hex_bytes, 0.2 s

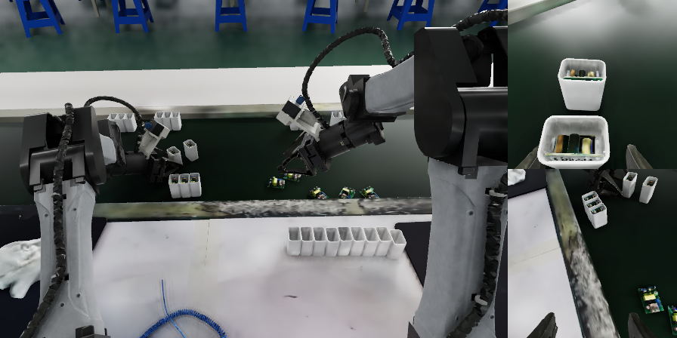R 64 440 540, -79 59 17, 30 13 95, 56. L -228 572 704, 68 44 58, 66 -3 -75, 62. Camera 573, -1 65 76, 100 1 0

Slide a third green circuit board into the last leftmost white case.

7A286080079F72B8696458C97DE78D822820846545
